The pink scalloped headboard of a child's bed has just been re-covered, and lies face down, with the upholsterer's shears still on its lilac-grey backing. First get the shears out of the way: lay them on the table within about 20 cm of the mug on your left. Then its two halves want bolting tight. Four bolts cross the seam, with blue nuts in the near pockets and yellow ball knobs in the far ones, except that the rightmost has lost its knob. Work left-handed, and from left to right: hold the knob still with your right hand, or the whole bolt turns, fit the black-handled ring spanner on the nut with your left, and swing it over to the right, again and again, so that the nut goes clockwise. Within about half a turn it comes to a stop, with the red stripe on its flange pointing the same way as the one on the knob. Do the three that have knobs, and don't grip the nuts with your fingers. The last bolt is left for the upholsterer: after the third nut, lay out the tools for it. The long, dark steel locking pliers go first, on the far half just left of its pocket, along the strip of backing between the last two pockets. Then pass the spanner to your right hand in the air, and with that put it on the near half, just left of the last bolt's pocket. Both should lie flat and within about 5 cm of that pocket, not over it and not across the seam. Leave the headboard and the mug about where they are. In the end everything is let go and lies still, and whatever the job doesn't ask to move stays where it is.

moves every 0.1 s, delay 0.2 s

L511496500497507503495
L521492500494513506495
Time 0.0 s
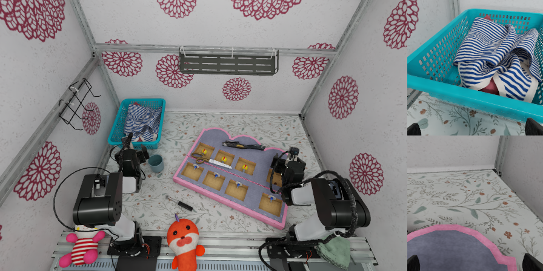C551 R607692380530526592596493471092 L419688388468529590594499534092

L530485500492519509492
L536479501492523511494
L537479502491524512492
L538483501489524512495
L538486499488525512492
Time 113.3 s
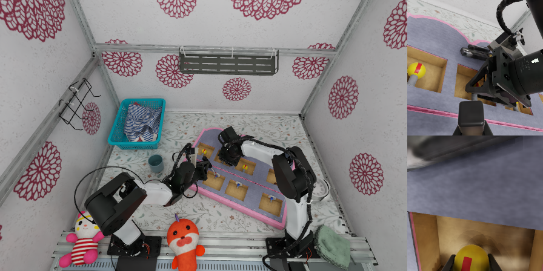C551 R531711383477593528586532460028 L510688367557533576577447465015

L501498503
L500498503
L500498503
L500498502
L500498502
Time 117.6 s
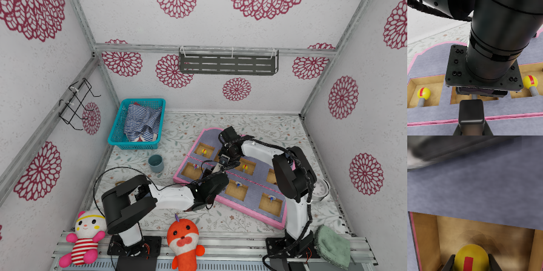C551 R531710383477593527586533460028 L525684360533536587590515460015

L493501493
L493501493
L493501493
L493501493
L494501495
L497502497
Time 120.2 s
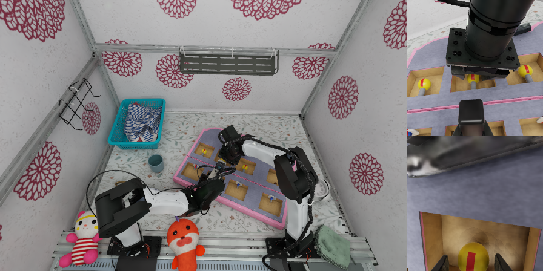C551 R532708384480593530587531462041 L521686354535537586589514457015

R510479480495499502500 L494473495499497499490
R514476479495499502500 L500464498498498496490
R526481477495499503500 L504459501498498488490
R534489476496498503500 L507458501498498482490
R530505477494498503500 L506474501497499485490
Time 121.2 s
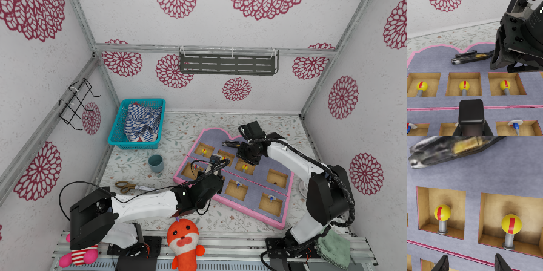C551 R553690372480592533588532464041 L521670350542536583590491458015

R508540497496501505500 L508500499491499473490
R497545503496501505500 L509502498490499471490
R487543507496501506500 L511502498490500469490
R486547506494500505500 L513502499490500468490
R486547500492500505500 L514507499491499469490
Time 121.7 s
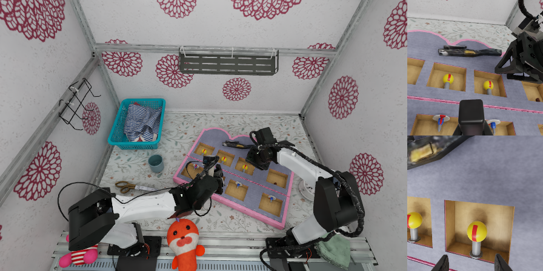C551 R560696373480591536587534463041 L522673348551535579585462462015

R487545496492500504500 L515513499491499470490
R489537492492501504500 L514515500494500474490
R491531491491501504500 L514511501497501476490
R493526491492501504500 L512509502500501482490
R494525490492501504500 L510509503501501488490
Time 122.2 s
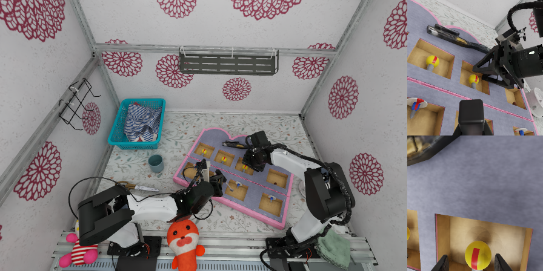C551 R558704374480592535587533464041 L525683347558530576571436471015

R494524490492501504500 L507509503502501492490
R494524490492502504500 L506507505502500494490
R495522490492501504500 L506506507502500496490
R496513493495501503500 L506505508502500497490
R497504497498500502500 L505504508502500497490
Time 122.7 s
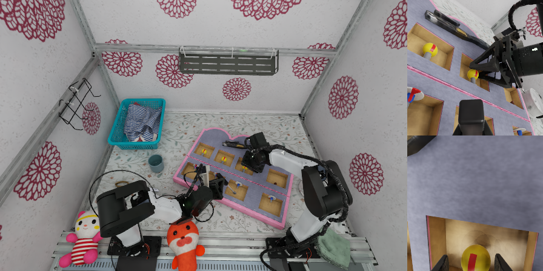C551 R557709373479593530586532461042 L526689347560527575567431472015

L505501510502500497490
L506499511502500497490
L507497513502500498490
L509496513502500498490
L509494510503500497490
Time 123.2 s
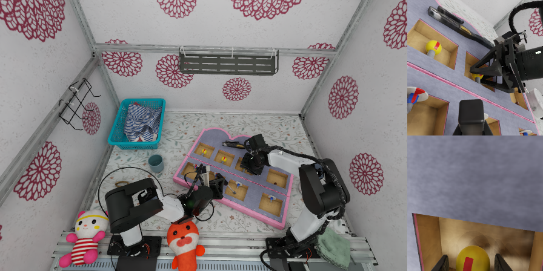C551 R556710372477593529585534460042 L526692349560528575567431472015

L507495508503500498490
L506496506
L505495506502501498490
L505495506502501498490
L505495506503500498490
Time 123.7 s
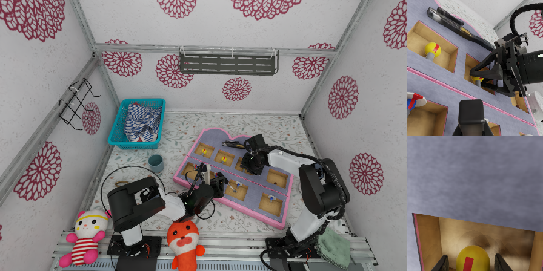C551 R556710372477593529585534460042 L527692350560527575566430472015

L505496504
L504496502
L502496501
L501497501
hold
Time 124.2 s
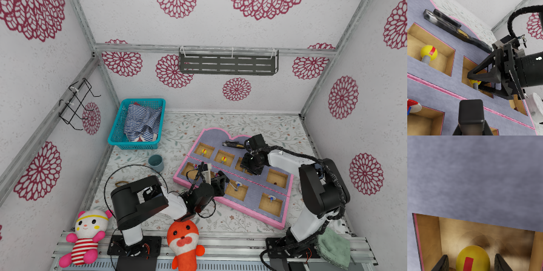C551 R556710372477593529586534460042 L529691351561525575565430471015

hold
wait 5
L499501501499500501490
L499501502
L500501503
L500502504
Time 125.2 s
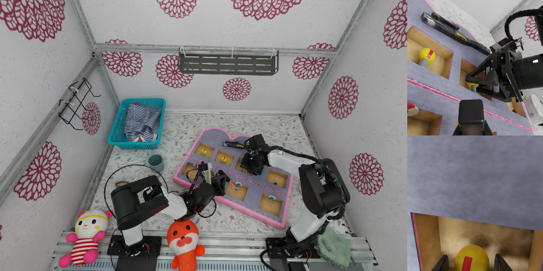C551 R557710372477593528586533460042 L529690352561524576565430470015

L501503505
L501503506
L500503505
L500502503
L499501502
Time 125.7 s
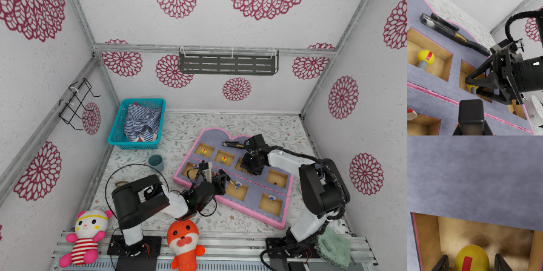C551 R557710372477593528586533460042 L529690353560524576565430471015

hold
L499501502
hold
hold
hold
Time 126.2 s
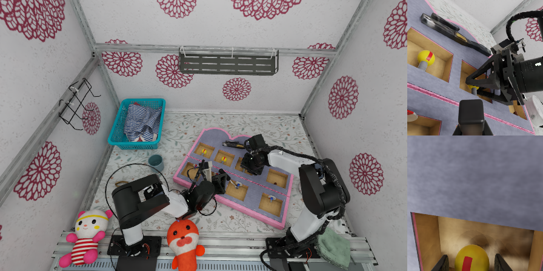C551 R557710372477593528586533460042 L529690353561525576565430471015

hold
hold
R500500500500500500460 L500501501
R500500500500500500460 L501501501499500501490
R500500501500500500474 L502500503
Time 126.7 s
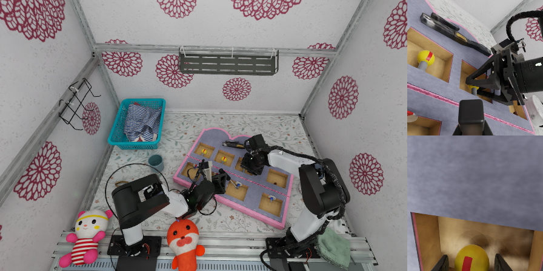C551 R557710372477593528586533460027 L529691354561525575565430471015

R500500501500500500473 L503499504499501499490
R500500501500500500473 L502500505
L501501506
L501499507
L501496509501499501490
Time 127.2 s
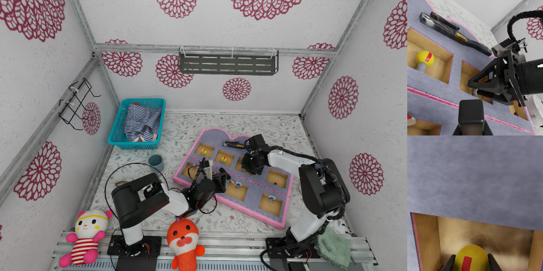C551 R557710372477593528586533460028 L530691355562526574565430471015

L501496507
L502496507502498503490
L503495507503498504490
L502495507503498504490
L503495506504497504490
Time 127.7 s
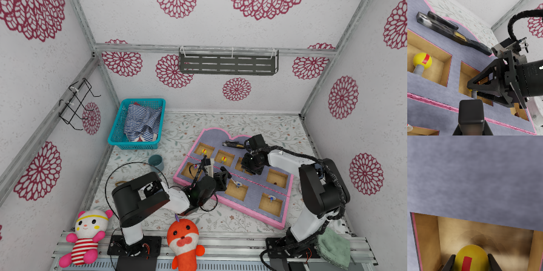C551 R557710372477593528586533460028 L532690356562528573566431470015

L504496505504497504490
L504496504505497504490
L503497503504497503490
L501498502503497501490
L500499501502497500490
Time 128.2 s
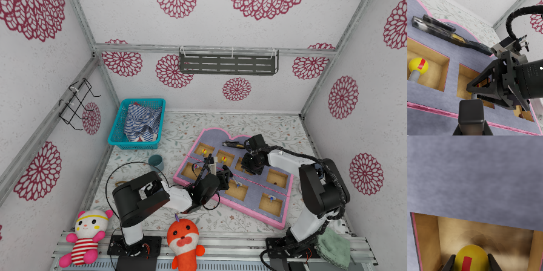C551 R557710372477593528586533460028 L533690357560529574570436468015

L500499501502497500490
hold
hold
hold
L500499502
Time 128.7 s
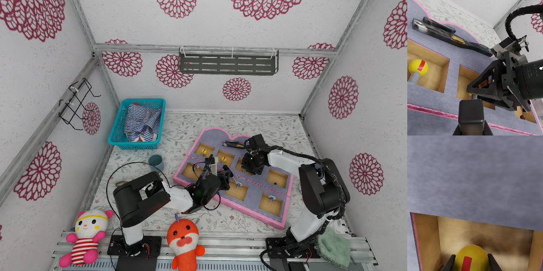C551 R557710372477593528586533460028 L534689357559529575571437468015

L500499502
L500499502
L500499502
L500499502
L500499502
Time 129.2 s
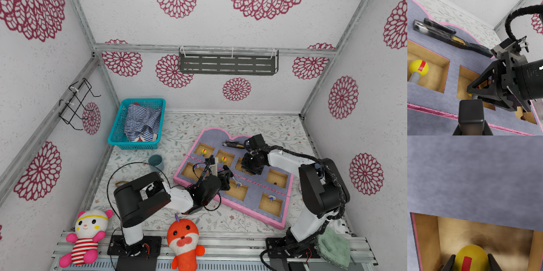C551 R557710372477593528586533460028 L534689357559528576571437468015

L498501501503498507490
L497503499505497514490
L499502497507497520490
L501502496507497525490
L502502495508498529490
L503501494508498531490
L504501494508498531490
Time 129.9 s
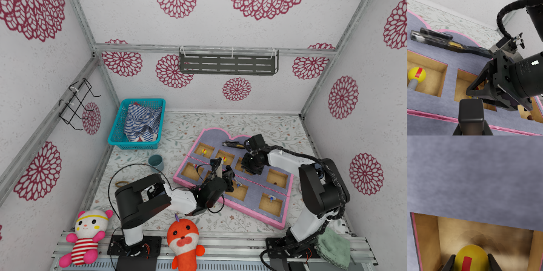C551 R557710372477593528586533460028 L537687355553529580581453464015

L504501493508498530490
L505502493508498530490
L505502492509498530490
L506503492509498530490
L506503492509498529490
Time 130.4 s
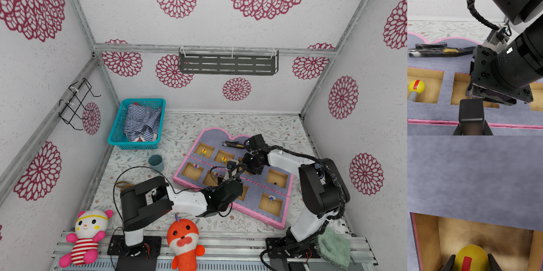C551 R557710372477593528586533460028 L544684352544532584590485459015

L506504492509498529490
L506504492509498529490
L507505492509498529490
L507505492509498529490
L507506492509498528490
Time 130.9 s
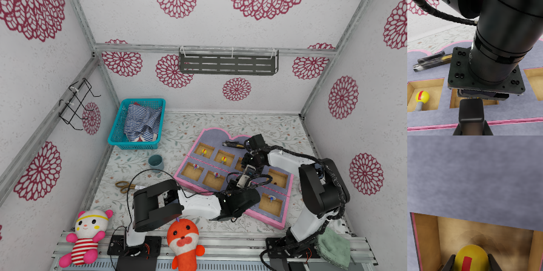C551 R557710372477593528586533460028 L551684349534532589590518459015

L506506492509498528490
L507507492509499527490
L507508492509499527490
L508508492507499521490
L510509492505500516490
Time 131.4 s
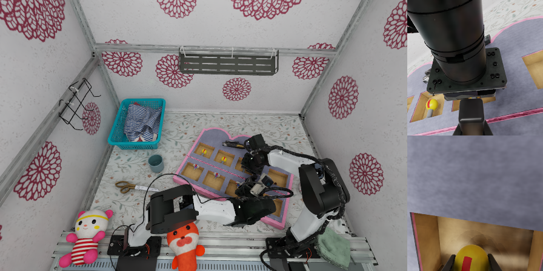C551 R557710372477593528586533460028 L558687346525528593580549464015

L502503496499501502490
L495497499494501489490
L490496501492500486490
L487496501491500486490
L489500498491501492490
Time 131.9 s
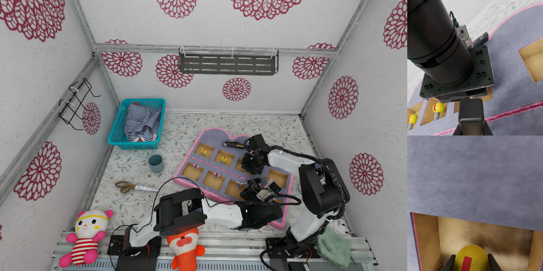C551 R557710372477593528586533460028 L559688345522525594577556467015

L490503495492501496490
L492504491493501499490
L493504487494502501490
L493505487495502502490
L493503489496503502490
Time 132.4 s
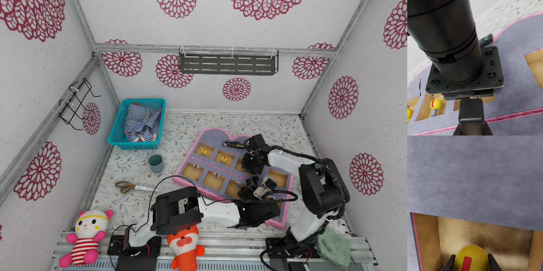C551 R557710372477593528586533460028 L558687346521526594581548468015

L493501489497504502490
L493501490497504502490
L493502490497504503490
L494502491497504503490
L494501492497503503490
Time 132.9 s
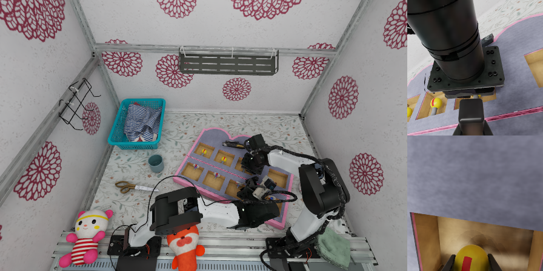C551 R557710372477593528586533460028 L557687345522526594581548468015

L494501492496503502490
L494501492496503502490
L495501493496503502490
L496501496497502502490
hold
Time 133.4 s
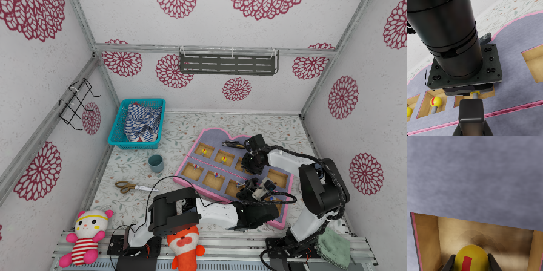C551 R557710372477593528586533460028 L556687343524528593580549465015

hold
hold
hold
hold
L502497501502500498490
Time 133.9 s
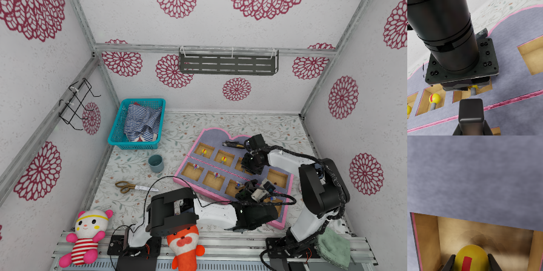C551 R557710372477593528586533460028 L556687342525530592579549463015

L503495501503501497490
L502495502500501492490
L500495502497501488490
L498493504494501483490
L496491507492501478490
L494490509491501475490
L493489510491501473490
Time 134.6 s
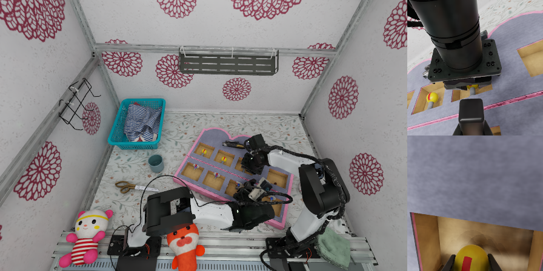C551 R557710372477593528586533460028 L554686342529531591583539460015

L493490511490501472490
L493490511490501471490
L493491511491501471490
L493491511491501471490
L492492510491501472490
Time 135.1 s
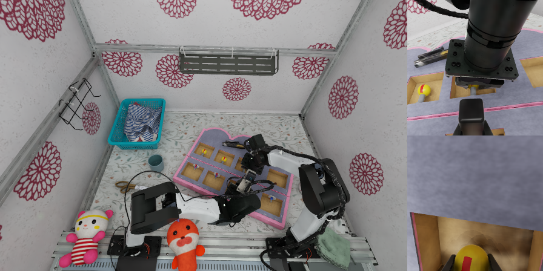C551 R557710372477593528586533460028 L547684346538534586590509457015

L491493510492501473490
L490495510492500474490
L490497510492500475490
L490499510493500477490
L490500510494500479490
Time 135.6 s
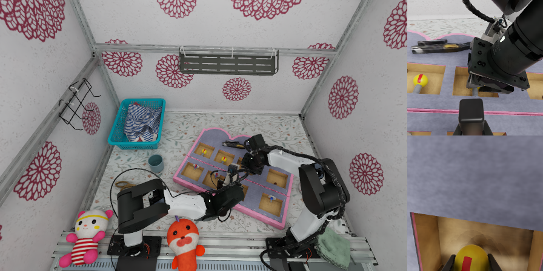C551 R557710372477593528586533460028 L540685349546533583589478460015

L493499508496500483490
L494499508496500485490
L495499507497500486490
L495499507497500487490
L497498506498500489490
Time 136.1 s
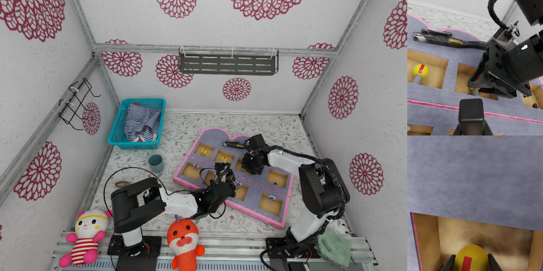C551 R557710372477593528586533460028 L535687351552531580582457464015

L497498506499500490490
L496498506499500491490
L496499506499500492490
L498498506500500494490
L500496506502500496490
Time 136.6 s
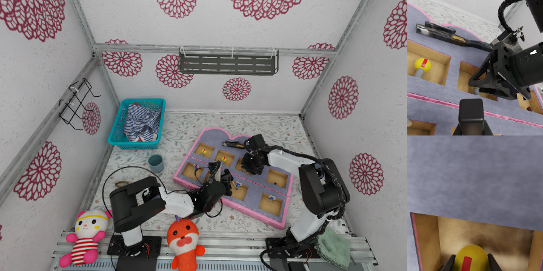C551 R557710372477593528586533460028 L533688352554530578578447467015

L501495505502500497490
L501495505503499497490
L501495505503499497490
L501495505503499498490
L501496505502500498490
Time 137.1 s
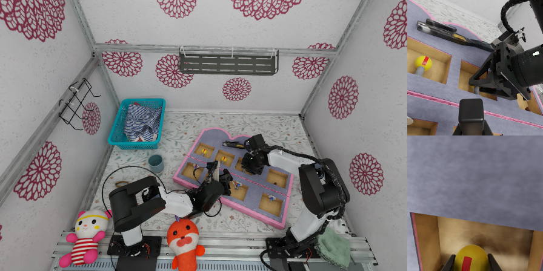C551 R557710372477593528586533460028 L533688352555530578577445467015

L502498503
L501499502
L501500502
L501500502
hold
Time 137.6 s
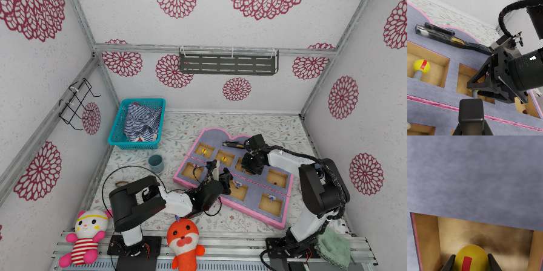C551 R557710372477593528586533460028 L533688353556528578576444466015

hold
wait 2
L501500502501500502490
L502500503501500503490
L503497505501499503490
L504495508501499504490
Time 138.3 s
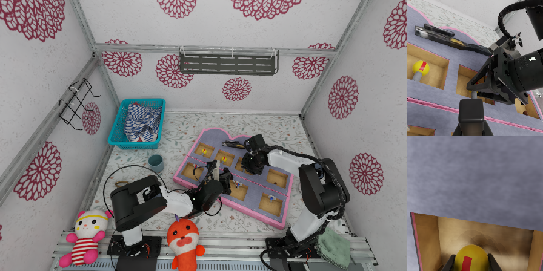C551 R557710372477593528586533460028 L533688353556527578575444465015

L505495509501499504490
L506495509502499504490
L506497508502499504490
L506499507502498503490
L504498505501498502490
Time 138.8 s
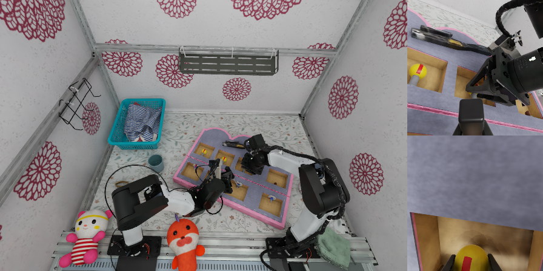C551 R557710372477593528586533460028 L535687355556528578577448464015

L502498503
L501499501
L501499501
L501499501
L501499501
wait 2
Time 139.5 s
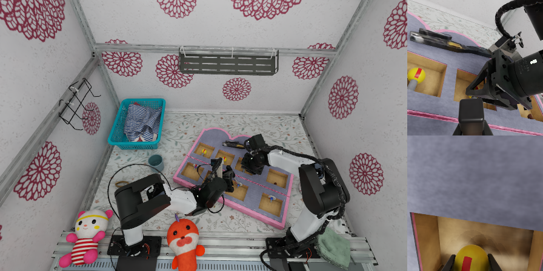C551 R557710372477593528586533460028 L536687356555528579578449464015

hold
hold
hold
hold
hold
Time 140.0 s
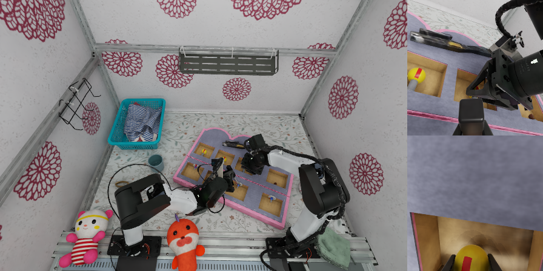C551 R557710372477593528586533460028 L536687356554529579579450464015

L499501500502499507490
L498503499504498513490
L500502497507498519490
L502502496508498524490
L504501495509498527490
L505501494510497528490
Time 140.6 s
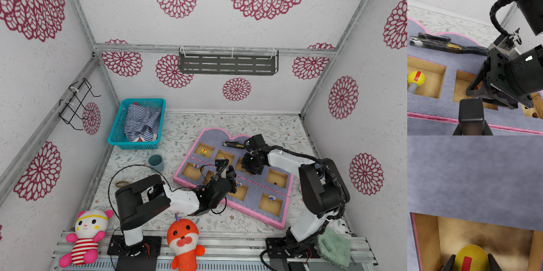C551 R557710372477593528586533460028 L539686355551530581584461462015

L506501493510498529490
L506502493511498529490
L507502493511498528490
L507502492511498528490
L508503492511498529490
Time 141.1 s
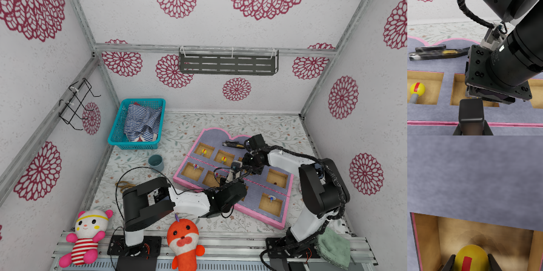C551 R557710372477593528586533460028 L545684351542532585591492459015

L508504492511498529490
L508504492511498528490
L508505493511499528490
L509506493511499528490
L509506492511499528490
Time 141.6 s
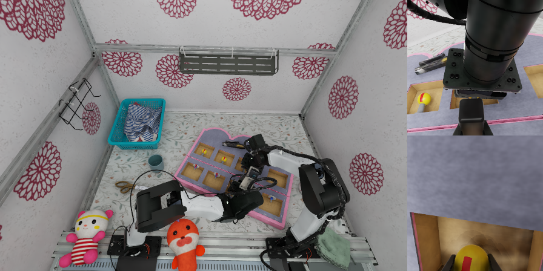C551 R557710372477593528586533460028 L552684348532531590588524460015

L510507492511499528490
L510508493510499527490
L510508493508499521490
L511508493506500515490
L503503496500501502490
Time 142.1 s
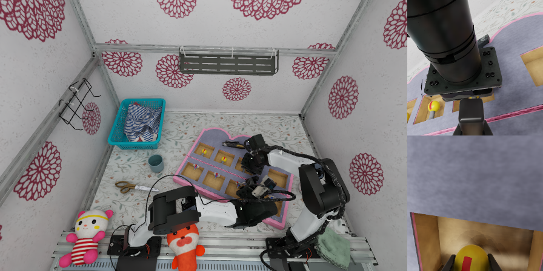C551 R557710372477593528586533460028 L559687345524527593577554465015

L496497500495501489490
L491496501493501487490
L488497502493500486490
L490500498493501492490
L492503495494501496490
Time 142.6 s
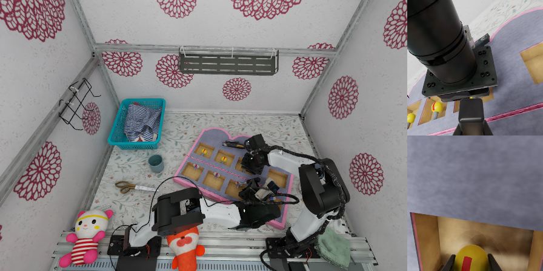C551 R557710372477593528586533460028 L559687345523526594578552466015

L494504491495501499490
L494504488496502501490
L495504488496502502490
L494503490497503502490
L494501490498504502490
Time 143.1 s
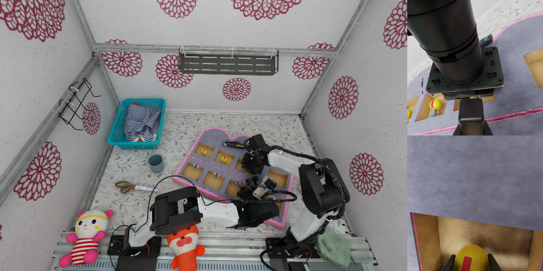C551 R557710372477593528586533460028 L558687345523526594581549467015

L494501491498504501490
L495501491498503502490
L496501492498503502490
L496501493498503502490
L496501493498503502490
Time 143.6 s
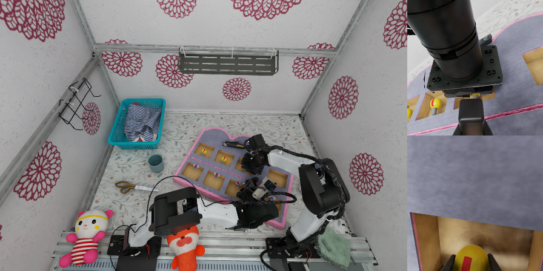C551 R557710372477593528586533460028 L557687344523526594581549467015

L496501493498503501490
L496501494498503501490
L497501496
L500501498
hold
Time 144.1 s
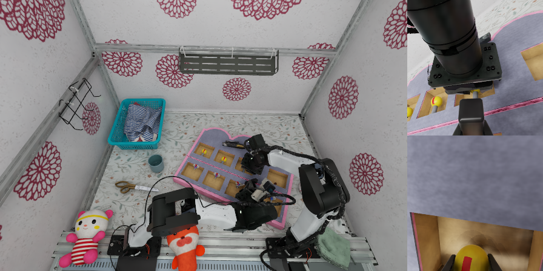C551 R557710372477593528586533460028 L556687343525526593580549465015

L501502499
hold
hold
hold
hold
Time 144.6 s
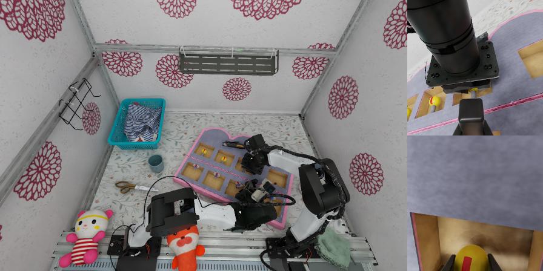C551 R557710372477593528586533460028 L556687342526528593579549463015

L499498501498500495490
L499495502495501489490
L496492504493501482490
L494490507491500477490
L492490510490499473490
L492489511490499471490
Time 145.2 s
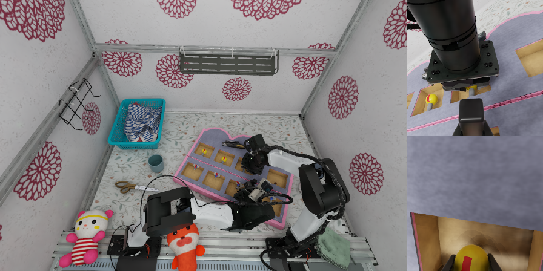C551 R557710372477593528586533460028 L554686342530531590582540459015

L491490511489500470490
L492490511490500470490
L492490511490500470490
L492491511490500470490
L491492511490500471490
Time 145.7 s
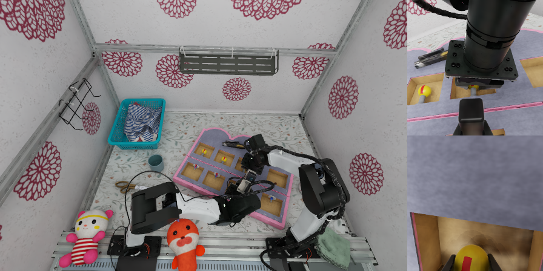C551 R557710372477593528586533460028 L547684346537533587590510457015

L490493511491500472490
L489495511491500473490
L489497511491500473490
L488499511492500474490
L489500510493499477490
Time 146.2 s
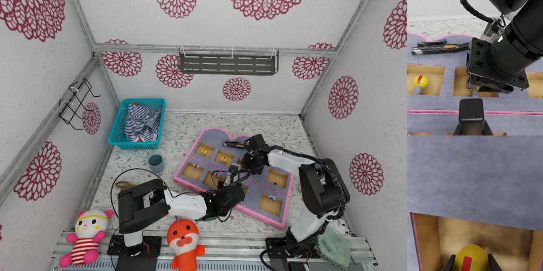C551 R557710372477593528586533460028 L541685349545533583589482458015

L492499509494499481490
L493499508495499484490
L494499508496499485490
L494499507496499485490
L496498507497499487490
